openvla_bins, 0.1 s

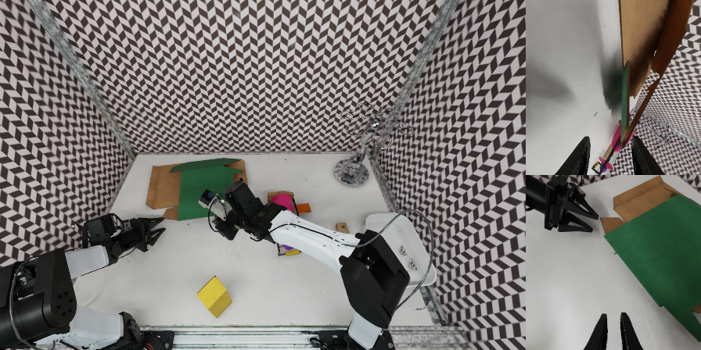R -143 140 719, -69 18 70, 41 -70 58, 14. L -360 177 816, 53 -23 82, 2 -96 -29, 37. Camera 797, -1 -64 -77

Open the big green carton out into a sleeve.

128 127 128 128 127 128 38 128 128 128 127 128 128 101
